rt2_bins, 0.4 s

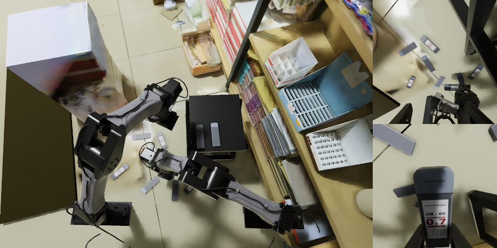R 178 78 154, -6 -11 -99, 94 -33 -2, 31. L 359 110 340, -1 5 -100, -37 -93 -4, 69. Camera 72 8 1158, 33 0 -94, 2 -100 0

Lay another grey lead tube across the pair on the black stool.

0 127 118 165 130 127 131 255 136 154 111 129 130 102 61
